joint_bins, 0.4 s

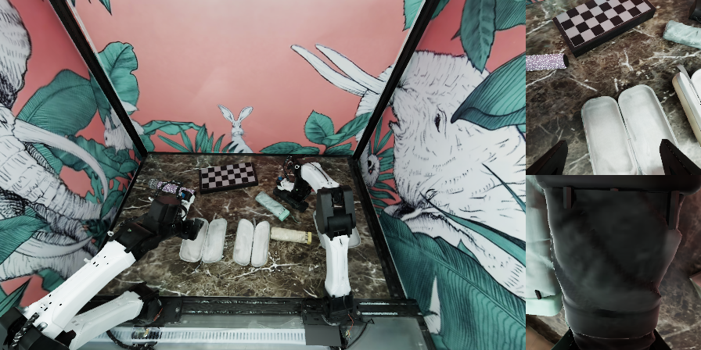R joints 12 128 104 -67 0 -40, 416 -220 41, -3 1 -100, 77 -63 -3, 44. L joints -31 55 44 -38 -6 -5, 258 190 169, 63 -22 -75, -33 -94 0, 83. Camera -119 -60 889, 63 -1 -77, 1 -100 1

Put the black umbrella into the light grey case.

126 127 146 105 78 137 80 161 149 142 138 198 134 224
